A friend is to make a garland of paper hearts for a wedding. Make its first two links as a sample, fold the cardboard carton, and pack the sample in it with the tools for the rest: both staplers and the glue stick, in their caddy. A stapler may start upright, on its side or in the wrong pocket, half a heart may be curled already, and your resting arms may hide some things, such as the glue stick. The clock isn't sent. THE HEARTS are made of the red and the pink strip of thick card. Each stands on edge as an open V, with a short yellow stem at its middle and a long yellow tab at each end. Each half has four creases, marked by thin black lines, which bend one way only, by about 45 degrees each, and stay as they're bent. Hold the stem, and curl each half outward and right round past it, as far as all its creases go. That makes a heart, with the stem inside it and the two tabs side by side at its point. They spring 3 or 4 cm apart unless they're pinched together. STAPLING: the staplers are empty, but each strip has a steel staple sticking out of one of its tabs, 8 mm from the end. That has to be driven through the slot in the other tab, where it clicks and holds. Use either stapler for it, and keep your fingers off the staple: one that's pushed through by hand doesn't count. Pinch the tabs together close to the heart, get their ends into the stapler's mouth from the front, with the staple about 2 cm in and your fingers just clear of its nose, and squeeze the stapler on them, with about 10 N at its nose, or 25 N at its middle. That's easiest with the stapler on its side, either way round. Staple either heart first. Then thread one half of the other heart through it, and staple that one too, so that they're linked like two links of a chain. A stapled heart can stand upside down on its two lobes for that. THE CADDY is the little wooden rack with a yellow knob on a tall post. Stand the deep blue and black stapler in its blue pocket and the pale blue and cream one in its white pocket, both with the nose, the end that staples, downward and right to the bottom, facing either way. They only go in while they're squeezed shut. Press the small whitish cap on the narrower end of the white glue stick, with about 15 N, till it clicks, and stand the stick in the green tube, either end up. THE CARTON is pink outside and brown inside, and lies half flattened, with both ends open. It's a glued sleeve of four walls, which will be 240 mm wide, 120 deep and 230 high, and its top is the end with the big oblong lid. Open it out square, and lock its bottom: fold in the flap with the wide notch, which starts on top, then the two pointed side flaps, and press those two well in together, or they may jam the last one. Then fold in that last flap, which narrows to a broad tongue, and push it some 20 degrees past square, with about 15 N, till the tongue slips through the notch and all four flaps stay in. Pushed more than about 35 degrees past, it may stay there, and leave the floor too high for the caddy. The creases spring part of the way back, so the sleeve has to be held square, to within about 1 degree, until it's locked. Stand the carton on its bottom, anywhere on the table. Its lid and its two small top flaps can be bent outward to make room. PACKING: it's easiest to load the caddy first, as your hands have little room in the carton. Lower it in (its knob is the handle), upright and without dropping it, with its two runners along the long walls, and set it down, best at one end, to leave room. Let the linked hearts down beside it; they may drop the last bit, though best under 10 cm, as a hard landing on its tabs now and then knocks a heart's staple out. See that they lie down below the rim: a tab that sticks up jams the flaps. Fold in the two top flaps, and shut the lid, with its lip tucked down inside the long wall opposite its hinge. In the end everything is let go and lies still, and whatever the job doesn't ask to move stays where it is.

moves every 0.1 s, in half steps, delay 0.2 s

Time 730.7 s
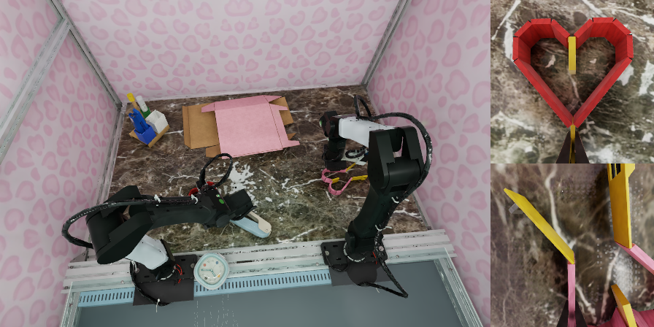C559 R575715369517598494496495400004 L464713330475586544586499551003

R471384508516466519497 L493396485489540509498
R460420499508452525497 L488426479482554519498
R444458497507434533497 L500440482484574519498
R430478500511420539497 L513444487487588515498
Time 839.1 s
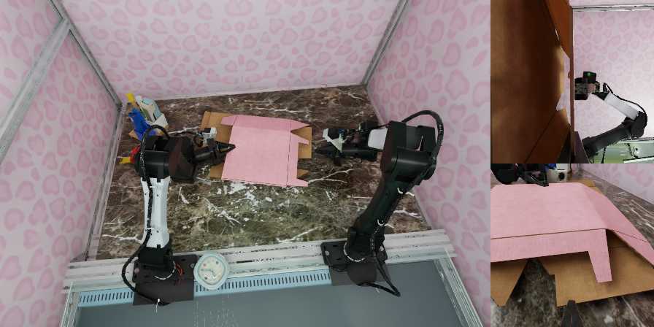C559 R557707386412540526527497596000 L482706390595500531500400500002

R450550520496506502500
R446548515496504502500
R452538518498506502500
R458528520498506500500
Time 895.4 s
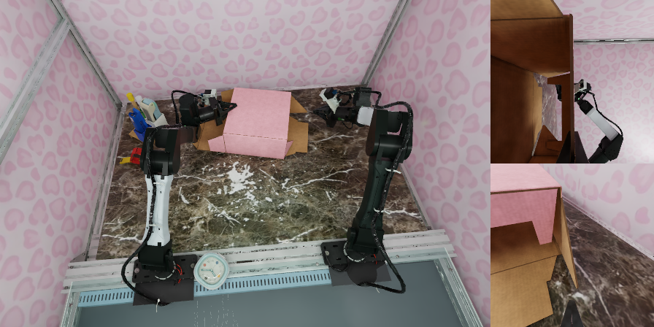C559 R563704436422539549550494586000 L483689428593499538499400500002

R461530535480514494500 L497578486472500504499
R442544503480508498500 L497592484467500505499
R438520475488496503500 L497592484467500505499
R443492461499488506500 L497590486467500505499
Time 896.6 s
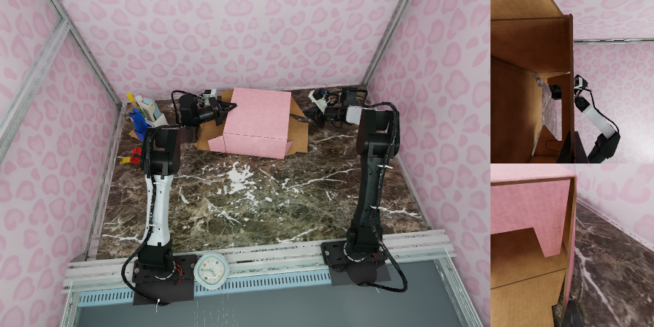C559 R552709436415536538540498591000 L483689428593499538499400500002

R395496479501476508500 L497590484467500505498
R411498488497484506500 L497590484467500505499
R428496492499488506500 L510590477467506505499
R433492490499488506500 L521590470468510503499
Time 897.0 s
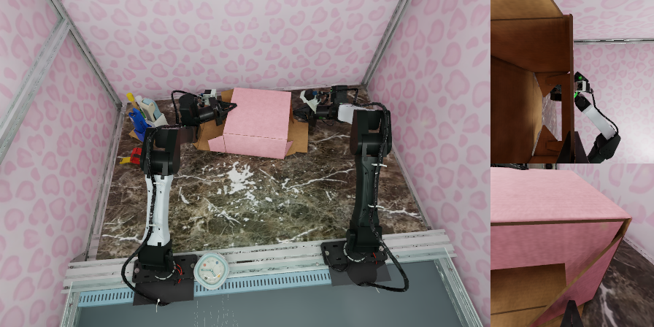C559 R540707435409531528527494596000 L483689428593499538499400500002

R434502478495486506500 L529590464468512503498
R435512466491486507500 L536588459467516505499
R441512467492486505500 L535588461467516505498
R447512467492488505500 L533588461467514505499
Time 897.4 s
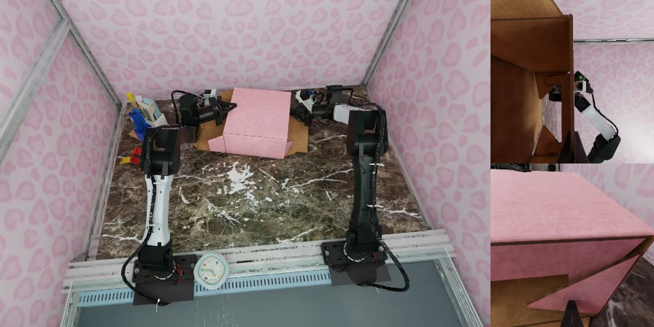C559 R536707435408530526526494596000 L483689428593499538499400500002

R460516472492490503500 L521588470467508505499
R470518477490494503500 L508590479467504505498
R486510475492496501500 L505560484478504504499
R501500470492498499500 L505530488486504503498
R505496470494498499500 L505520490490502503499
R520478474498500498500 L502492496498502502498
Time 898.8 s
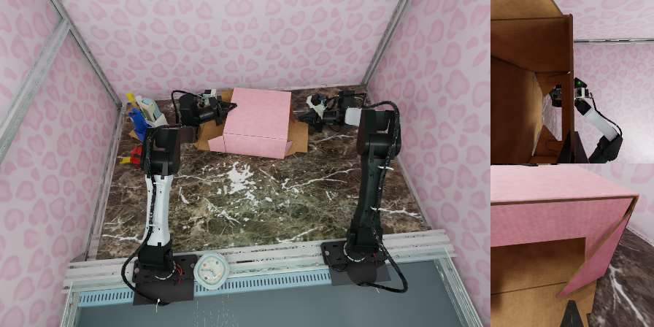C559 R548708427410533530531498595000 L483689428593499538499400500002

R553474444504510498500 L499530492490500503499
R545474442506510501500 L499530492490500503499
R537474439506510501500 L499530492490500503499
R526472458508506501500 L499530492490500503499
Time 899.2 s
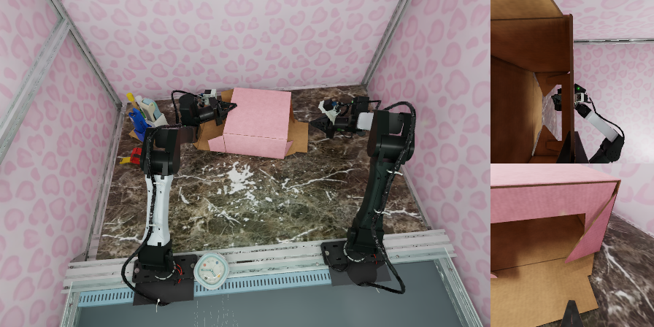C559 R559708419413534536538499593000 L483689428593499538499400500002

R521472468510504501500 L499530492490500503499
R517474471508502501500 L499530492490500503499
R515478467506504501500 L499530492490500503499
R510478475506502501500 L499530492490500503499
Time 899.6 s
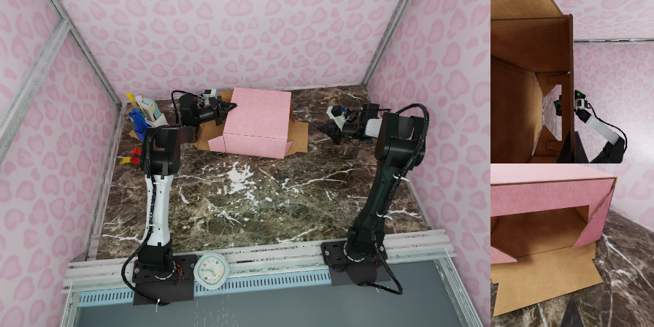C559 R565707413415534540542498591000 L483689428593499538499400500002

R502484482504500500500 L499530492490500503499
R495492488 L499530492490500503499
R493498487500498502500 L499530492490500503499
R493504487 L499530492490500503499
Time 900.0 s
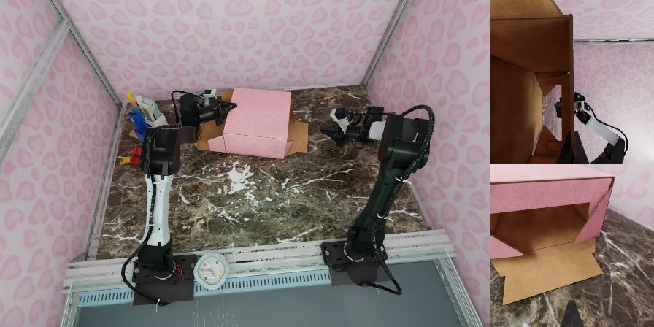C559 R567706411416534542544497590000 L483689428593499538499400500002

R493510485496498504500 L499530492490500503499
R493514485494498503500 L499530492490500503499
R493514485494498503500 L499530492490500503499
R493514485494500503500 L499530492490500503499
R493512485494500503500 L499530492490500503499
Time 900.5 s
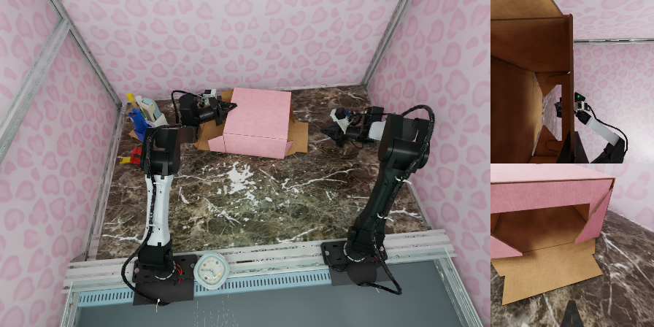C559 R567706411416533542544496590000 L483689428593499538499400500002

R493512485494500503500 L499530492490500503499
R493510485494500503500 L499530492490500503499
R493510485494500503500 L499530492490500503499
R493510485492500503500 L499530492490500503498
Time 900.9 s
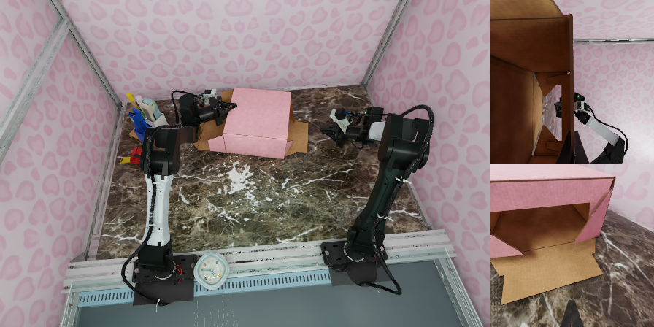C559 R567707411416533542543496590000 L483689428593499538499400500002

R493510485492500503500 L499530492490500503499
R493510485492500503500 L499530492490500503499
R493510485492500503500 L499530492490500503499
R493510485492500503500 L499530492490500503499
R493510485492500503500 L499530492490500503499
R493510487494500503500 L499530492490500503499
R495506490494500503500 L499530492490500503498
R496502496 L499530492490500503499
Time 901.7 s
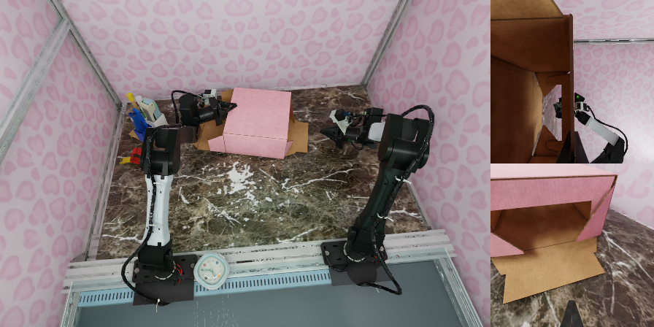C559 R567708410416533542544497590000 L483689428593499538499400500002

R496498498 L499530492490500503499
R496498498 L499530492490500503499
R496498498 L499530492490500503498
R496498498 L499530492490500503499
R496498498 L499530492490500503499
L499530492490500503498
L492526501490500495499
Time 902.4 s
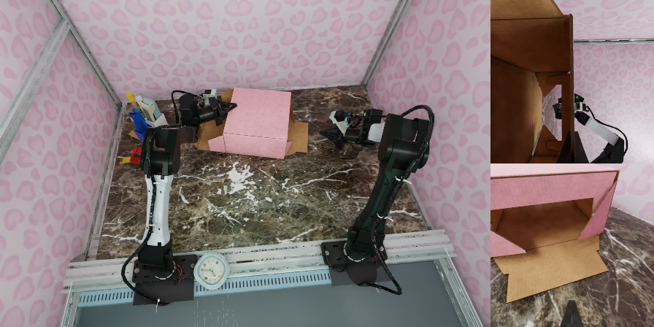C559 R567708409415534542544499590000 L483689428593499538499400500002

L485520509489500489499
R497502514504494498500 L481520510489502483498
R495504530510490497500 L479520506488502479498
R493518534510486497500 L486534495485502485499
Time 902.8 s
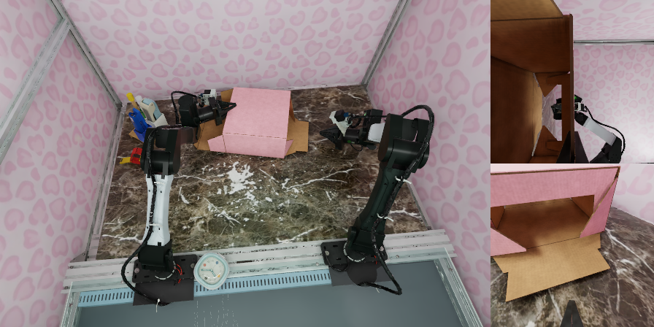C559 R566708409415533541544500590000 L482688429592497538496400501002

R487530529508484497500 L491548485481502492498
R483532515504484496500 L497548486482502496498
R481526508504486498500 L499550488482502500498
R485522493500490498500 L501548492484502501499
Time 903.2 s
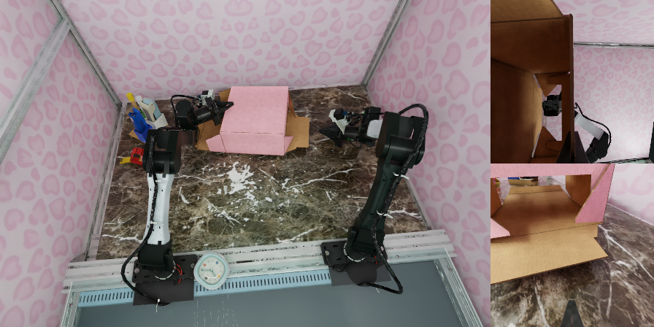C559 R567711413414533538540498592000 L480688429592490538488401502002

R487522483498492500500 L501548494484502503499
R473498492504494498500 L499550494484502503498
R460478501508496499500 L499550494484502503498
R445476507510496499500 L501550494484502503499
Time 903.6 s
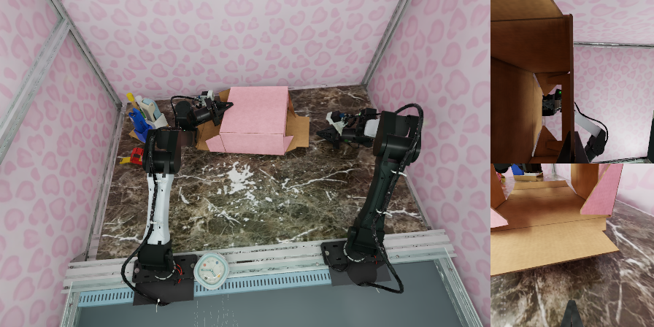C559 R565714413412533535536499593000 L480688429592489538488401502002

R442468517512498497500 L501550492484502503499
R448462526512500497500 L501550492484502503498
R452466526512504495500 L501550494484502503498
R468454525510506495500 L501550494484502503499
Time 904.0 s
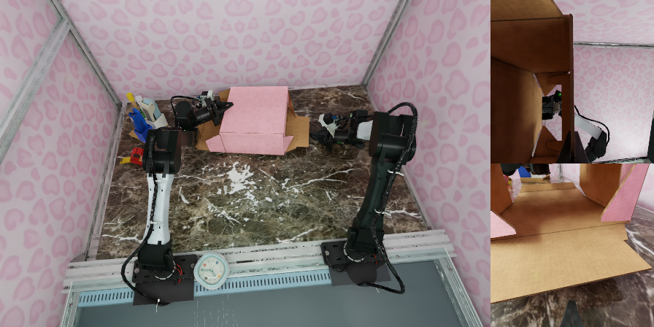C559 R556715411410532531533500594000 L480688429592489538488401502002

R480440522511506493500 L501550494484502503499
R490432525513506493500 L501550494484502503498
R492432523515504493500 L499550494484502503498
R493470515506504495500 L507526493489502511499
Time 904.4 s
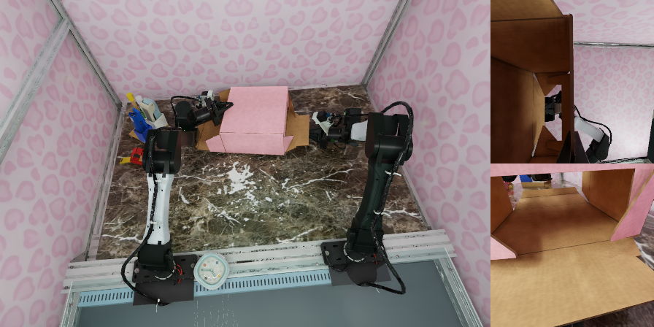C559 R551712412410531531533501594000 L480688429592489538488401502002

R495504510501502494500 L515506491494500520498
R497510510499502494500 L515504491496500520498
R497510510501502494500 L512490495500500520499
R497508510503502494500 L510476499505500516498
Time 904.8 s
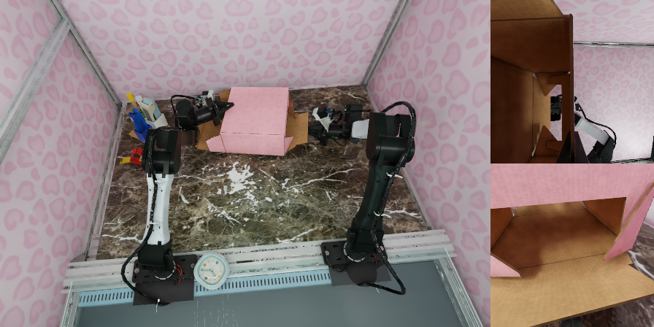C559 R550708412411531532534501594000 L481688428592492538491400501002

R497506512503502494500 L506476499505500512498
R497506512503502494500 L502488498501500508498
R495504510505500494500 L500496498497500506498
R495500510504500496500 L500502498
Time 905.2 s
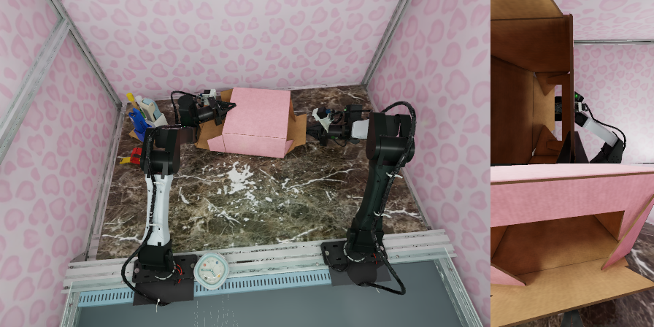C559 R551709412411532532534501594000 L482689428593498538498400501002

R495500510504500496500 L500508498498500504498
R495500512504500496500 L500514498496500504498
R495500510504500496500 L500518498494500505498
R495500510504500496500 L500526496492500505499
R495500510504500496500 L500530496492500505498
R495500510504500496500 L500530496492500505498
R495500512504500496500 L500530496492500505498
R495500510504500496500 L500528496492500505498
R495500510504500496500 L500530496492500505498
R495500510504500496500 L500530496492500505498
R495498510504500496500 L500530496492500505498
R495498510504500496500 L500528496492500505499
R497498510 L500528496492500505498
R497498510 L500530496492500505498
R497498510 L500528496492500505498
R497498510 L500528496492500505499
R497498510 L500530496492500505498
R497498510 L500530496492500505499
R497498508 L500530496492500505498
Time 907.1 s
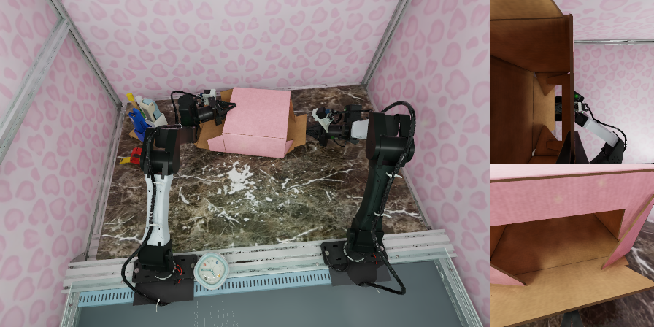C559 R551709412411533532535501594000 L482689428593498538498400501002

R498496504 L500528496492500505499
R498496504 L500530496492500505498
R498496504 L500530496492500505498
R498496504 L500528496492500505498
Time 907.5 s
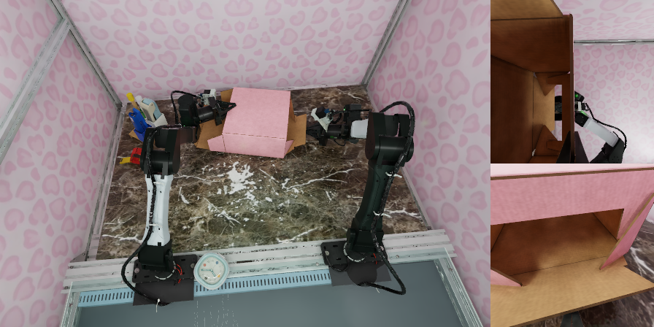C559 R550710413412534533535501594000 L482689428593498538498400501002

R498496504 L500528496492500505498
R498496502 L500528496492500505499
R498496502 L500530496492500505499
R498496502 L500530496492500505498
R498496502 L500530496492500505498
R498496502 L500530496492500505498
R490466505508500501500 L500544496486500505498
R481438506512500501500 L499560494479500506498
R481430506512498501500 L499566494477502506498
R469418505514498501500 L499574490475502506499
R455410504514496503500 L501580488473502506498
R445408505514496505500 L503580488473502506498
R441414507512496505500 L503580488473502506498
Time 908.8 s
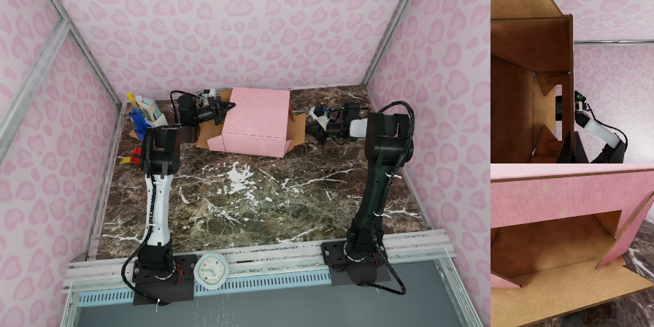C559 R549708414413536534536500593000 L482689428592499538498400501002

R445444507505498506500 L501580488473502506499
R445468509501498506500 L501580488473502506498
R451476508 L501580488473502506498
R457484506502500502500 L503580488473502506498
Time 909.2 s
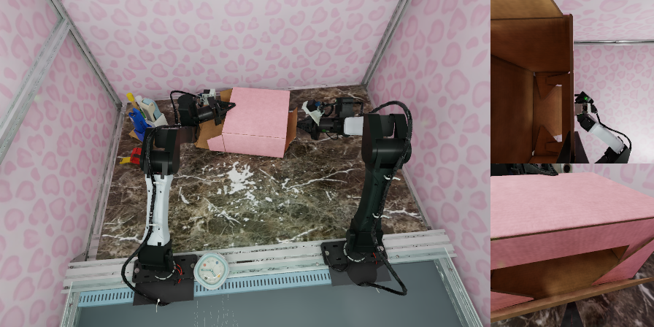C559 R541702415412535533535499594000 L482689428592499538498400501002

R455478508504498504500 L511550487480504504498
R449470512508496505500 L517522487488506505498
R440462515512494505500 L525494486496508504498
R450464516512494505500 L525488486498510504499
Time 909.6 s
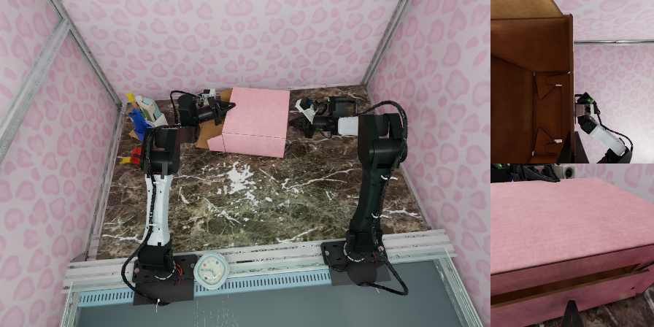C559 R535701416412535533535500594000 L482689428592499538498400501002

R452474498509490507500 L540514473492516503499
R451482482507486509500 L554538460486520505498
R448486471505484508500 L564554451482524504498
R448486471505484508500 L565556449482524504499
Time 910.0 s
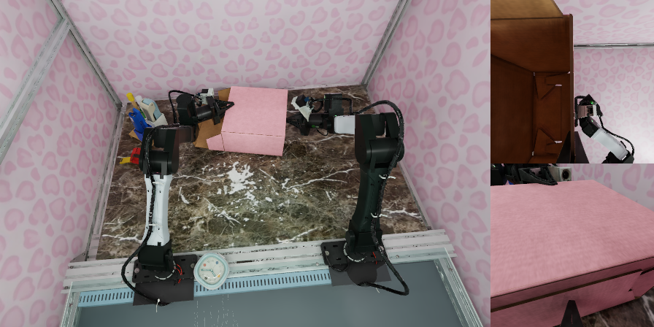C559 R532700418413535534536499593000 L480689430592499540499400500002

R441482467507480511500 L577556440482530504498
R435478464507478511500 L588556433482534504498
R431476462509474513500 L595556428482536504498
R433476460507474513500 L597554426482538504498
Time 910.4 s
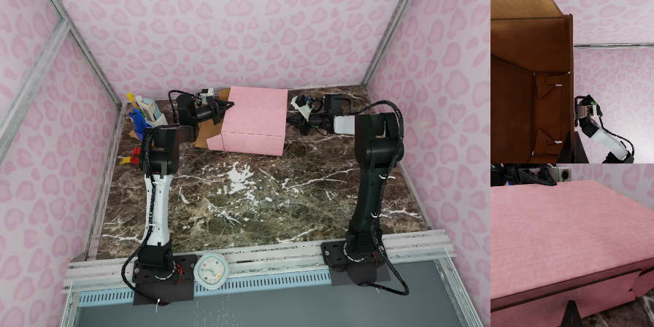C559 R531700418413535535536499593000 L480689430592499540499400500002

R435476458507474513500 L601554422482540504498
R432474456507474513500 L605554419482542504498
R432476456507474513500 L605554419482542504498
R432476456507474513500 L605556419482542504498
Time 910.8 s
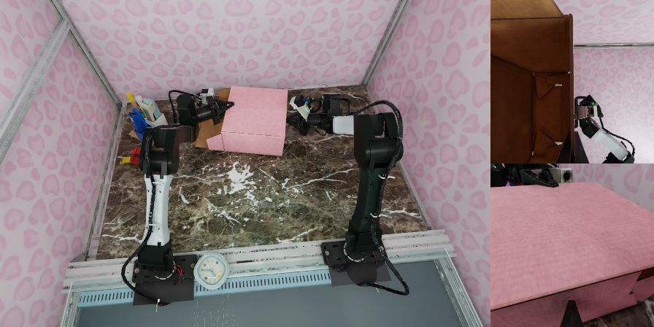C559 R530700418413535534536498593000 L480689430592499540499400500002

R434476456505472512500 L610554415482542502498
R449478459503476512500 L608554415480542502498
R457478464503478512500 L605554419480542502498
R457478464503478512500 L605556419480540504498
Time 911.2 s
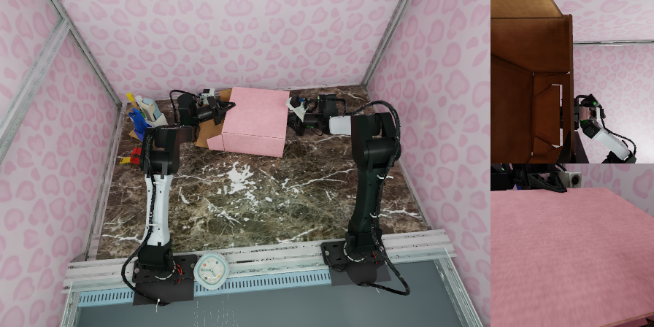C559 R526699417411534532533497595000 L482689429592499539499400500003

R457478464503478512500 L605554419480540504498
R457478464503478512500 L605554419480540502498
R457478464503478512500 L605554419480540502498
R457478464503478512500 L605554419480540502498
R457478464503478512500 L605554419480540502498
R457478464503478512500 L605554419480540504498
R457478464503478512500 L605556419480540504498
R457478464503478512500 L605554419480540502498
R457478464503478512500 L605554419480540502498
R457478464503478512500 L605554419480540502498
R457478464503478512500 L605554419480540502498
R500500500500500500500 L500500500500500500498
hold
L506502497
R496500498 L508502495
R510482495504500502500 L513500491
R525464494506500503500 L513500487498504502498
R543478492 L513510487496504502498
R561490489502502502500 L513520487494504501498
R572506484498502502500 L513520487494504501498
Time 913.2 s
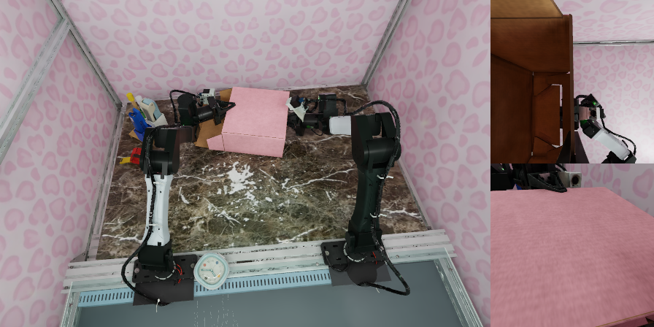C559 R527699417411534531532497595000 L482689429592499539499400500003

R580522479494502501500 L513520487494504501498
R586512485500500502500 L513518487494504501498
R593502492504500500500 L513520487494504501498
R571498494 L513518487494504501498
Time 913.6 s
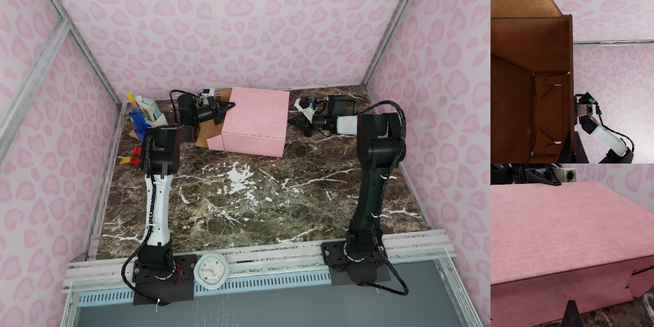C559 R536700417411533532534498594000 L482689429592499539499400500003

R567500492 L513518487494504501498
R559506487 L513520487494504501498
R560512483 L513520487494504501498
R552514484 L513520487494504501498
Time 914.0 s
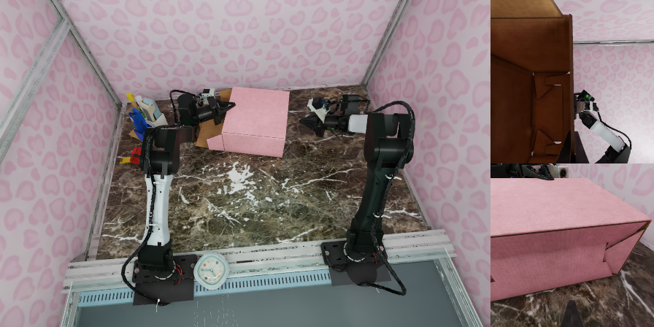C559 R546700417412533534534495594000 L482689429592499539499400500003

R550518484 L513520487494504501498
R541516486 L513520487494504501498
R537514487 L513520487494504501498
R531510489 L513520487494504501498
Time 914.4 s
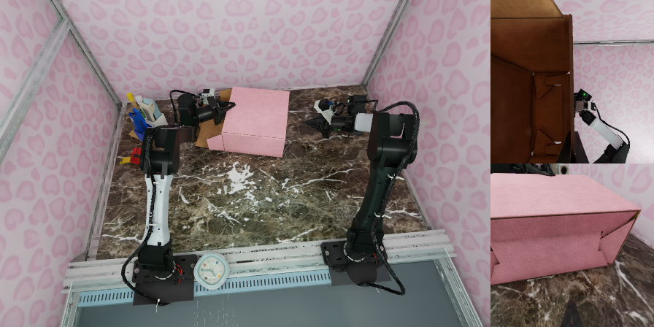C559 R552701416412533534534494594000 L482689429592499539499400500003

R521512484494500503500 L513520487494504501498
R516514481492500503500 L513518487494504501498
R514516479492500505500 L513520487494504501498
R514520477490500505500 L513518487494504501498
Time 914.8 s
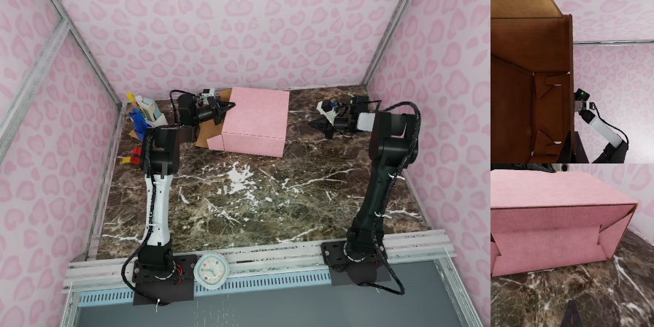C559 R555702416412534533533494594000 L482689429592499539499400500003

R514522475488502505500 L513520487494504501498
R514522475488502505500 L513520487494504501498
R514522477488502505500 L513520487494504501498
R514520479490502505500 L513520487494504501498
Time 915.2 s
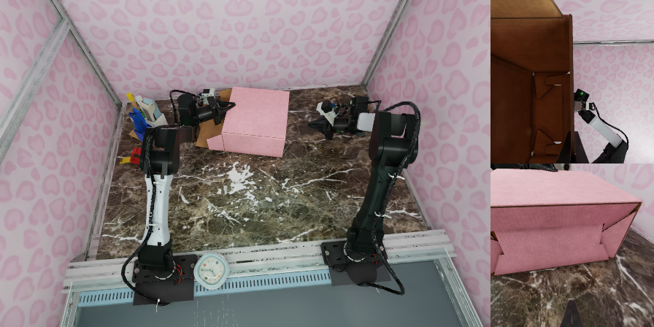C559 R555703415412534532532494595000 L482689429592499539499400500003

R514518479490502505500 L513520487494504501498
R514518481490502505500 L513520487494504501498
R514518479490502505500 L513520487494504501498
R514518481490502505500 L513518487494504501498
R514518479490502505500 L513520487494504501498
R514518479490502505500 L513520487494504501498
R514518479490502505500 L513518487494504501498
R514518479490502505500 L513518487494504501498
R514518481490502505500 L513518487494504501498
R513516485492502505500 L513520487494504501498
R509510491494502503500 L513518487494504501498
